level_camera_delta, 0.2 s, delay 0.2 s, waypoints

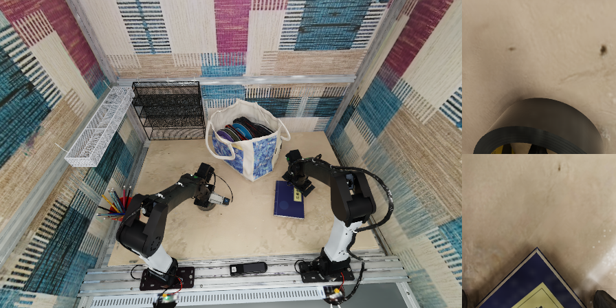R 331 854 519, 22 95 21, 64 2 -77, 97. L -104 832 433, 17 96 23, -29 27 -92, 0. Camera 869, 0 76 65, 100 0 0

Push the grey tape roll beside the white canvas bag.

R438506448490503507500 L514449491499508493500
